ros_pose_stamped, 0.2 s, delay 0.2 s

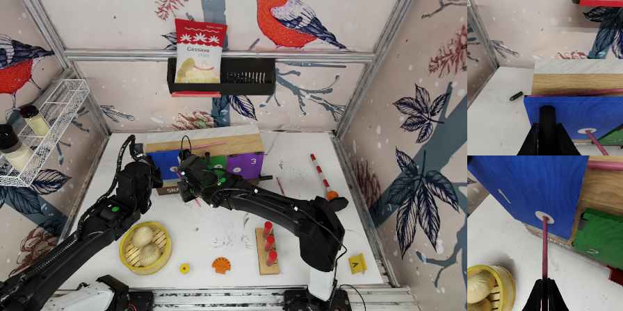R 318 110 200, 53 50 -69, 54 -82 -18, 5. L 355 227 261, 93 12 -34, 13 -99 -1, 17. Camera -116 -31 883, 63 -2 -77, -1 -100 2
right_pose: {position: {x: 0.3184, y: 0.1096, z: 0.1998}, orientation: {x: -0.889, y: -0.230, z: -0.348, w: 0.189}}
right_gripper: {position: 0.0049}
left_pose: {position: {x: 0.3553, y: 0.2270, z: 0.2615}, orientation: {x: -0.817, y: -0.050, z: -0.573, w: 0.041}}
left_gripper: {position: 0.0169}

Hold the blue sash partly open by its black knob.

right_pose: {position: {x: 0.3257, y: 0.1137, z: 0.1967}, orientation: {x: -0.889, y: -0.230, z: -0.346, w: 0.191}}
right_gripper: {position: 0.0000}
left_pose: {position: {x: 0.3563, y: 0.2270, z: 0.2530}, orientation: {x: -0.817, y: -0.052, z: -0.573, w: 0.040}}
left_gripper: {position: 0.0000}
